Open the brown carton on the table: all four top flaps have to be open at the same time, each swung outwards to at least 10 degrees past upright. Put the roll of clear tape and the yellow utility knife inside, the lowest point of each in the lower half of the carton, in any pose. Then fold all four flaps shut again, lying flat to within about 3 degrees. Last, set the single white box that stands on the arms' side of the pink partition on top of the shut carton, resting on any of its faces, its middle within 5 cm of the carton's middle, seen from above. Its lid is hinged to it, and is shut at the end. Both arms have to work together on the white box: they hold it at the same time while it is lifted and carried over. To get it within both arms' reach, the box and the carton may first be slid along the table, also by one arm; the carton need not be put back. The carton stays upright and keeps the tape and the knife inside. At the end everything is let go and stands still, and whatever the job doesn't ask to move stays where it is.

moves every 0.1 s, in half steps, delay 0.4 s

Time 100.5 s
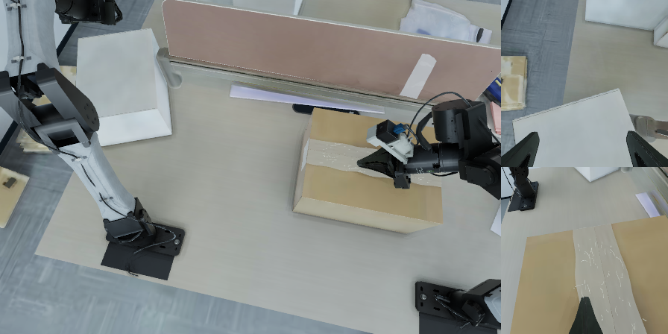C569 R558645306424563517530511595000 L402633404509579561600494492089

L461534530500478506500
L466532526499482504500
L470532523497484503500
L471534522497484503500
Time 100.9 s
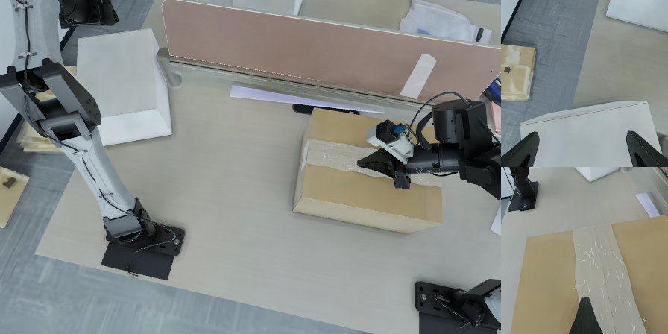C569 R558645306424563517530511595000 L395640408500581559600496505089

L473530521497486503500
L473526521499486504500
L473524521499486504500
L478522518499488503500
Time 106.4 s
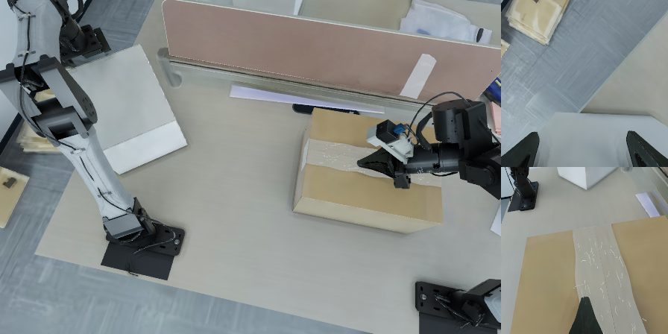C569 R558645306424563517530510595000 L382659392483594528587501549089

L511506418477488482500
L516496421485484486500
L526486418489482487500
L533480414490480489500
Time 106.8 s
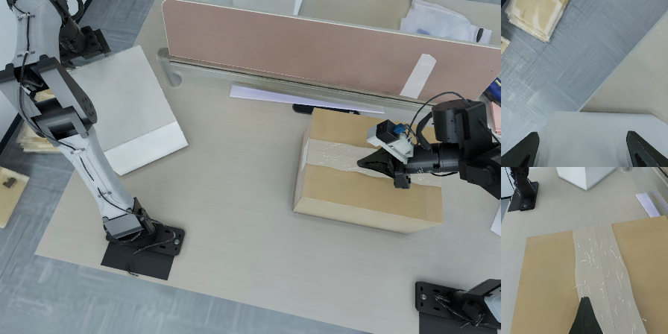C569 R558645306424563517530510595000 L382660388484596524586502550089

L533480415492478488500
L537480414492476488500
L538482412491474486500
L543484412493472485500
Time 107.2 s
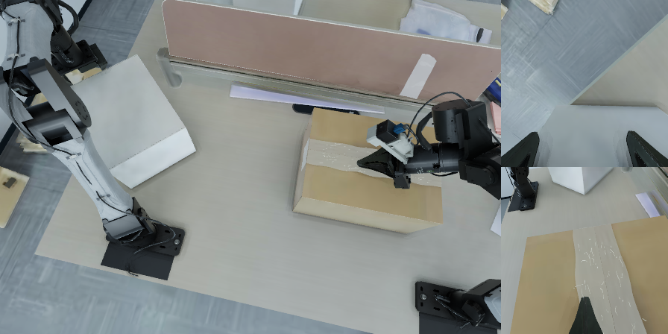C569 R558645306424563517530510595000 L383661373490599510580502560089

L545486414495472485500
L547488419495474485500
L555490423498474486500
L560492426501472489500
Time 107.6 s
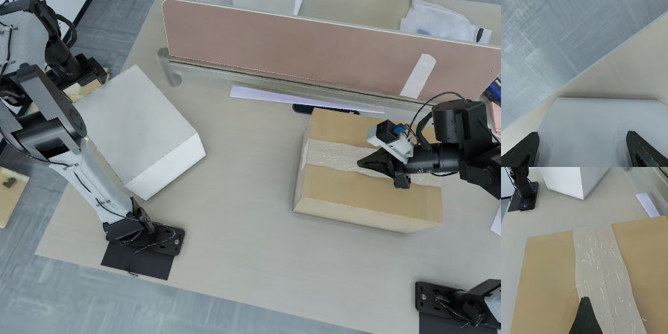C569 R558645306424563517530510595000 L387661359494600501571503570089

L560492434503474491500
L562492438503474491500
L564492439503476491500
L568494438503476491500
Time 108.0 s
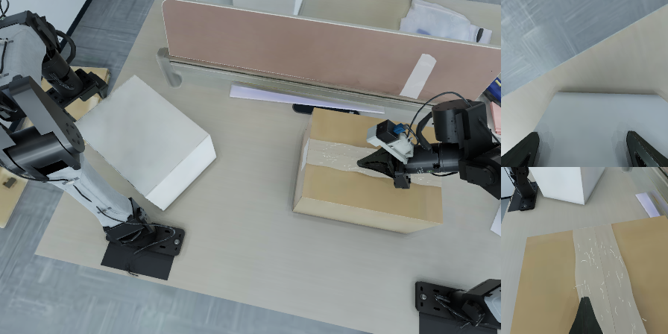C569 R558645306424563517530510595000 L392661348498600497562504578089

L577496441503478489500
L584498443500482487500
L577498454500486487500
L584498460500492487500
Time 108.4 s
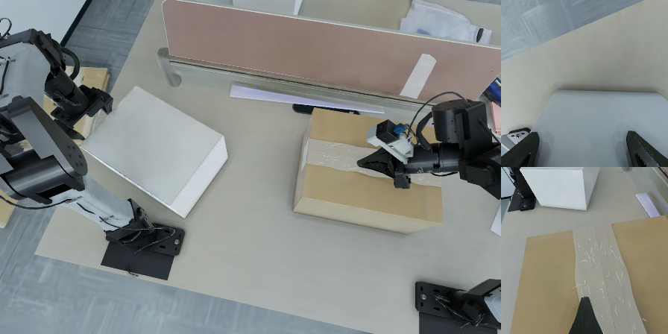C569 R558645306424563517530510595000 L399660334501600495549504587089

L593500461499496485500
L577498471500498487500
L580500469499500485500
L584500466500500487500
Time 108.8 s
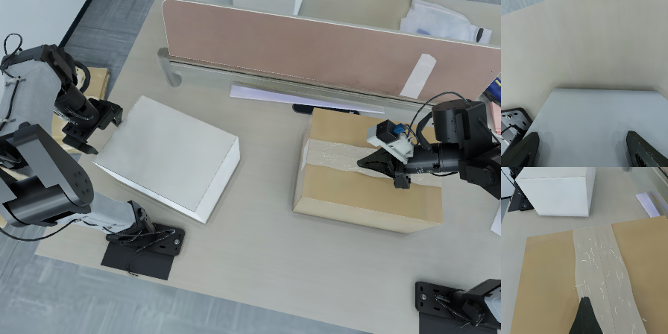C569 R558645306424563517530510595000 L408660327504600494542504591089

L576500469500502487500
L563498473500500487500
L552500479501500489500
L540498487501498489500
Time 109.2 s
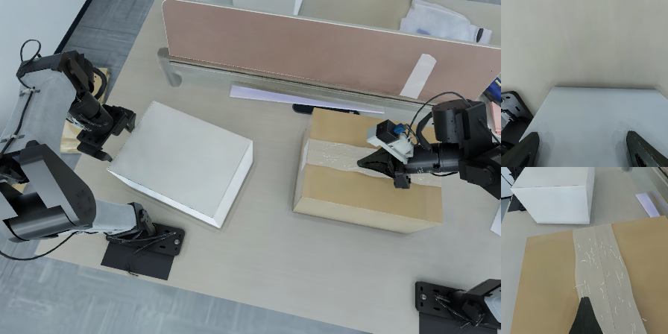C569 R558645306424563517530510595000 L419661322506600493540504592089

L530494494503498491500
L509486503503498491500
L497478509501500491500
L492450513506502492500
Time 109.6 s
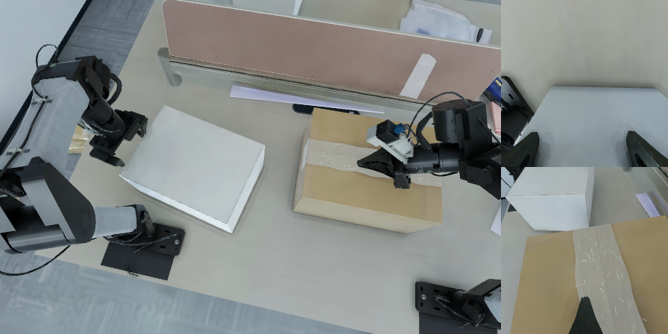C569 R558645306424563517530510595000 L424661320508599493539503592089

L483428520509504495500
L485424520512508498500
L493454517524518496500
L500484513532528494500
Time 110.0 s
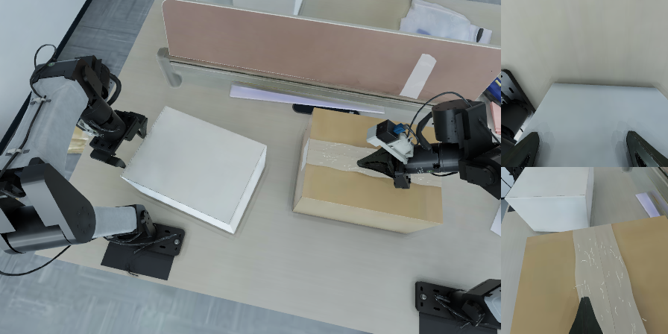C569 R558645306424563517530510595000 L424658319511599491536505593089

L506492504537536490500
L513492500540540487500
L514492504542542486500
L516492505542544486500
